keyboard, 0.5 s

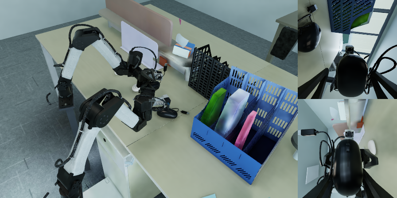R -7 747 913, 4 -1 100, -13 99 2, 59. L 17 755 932, 56 10 -82, 15 -99 -2, 94. Camera 911, 0 67 75, 100 0 0

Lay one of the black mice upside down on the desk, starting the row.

R> d2 f1 s1 x40 L> x41
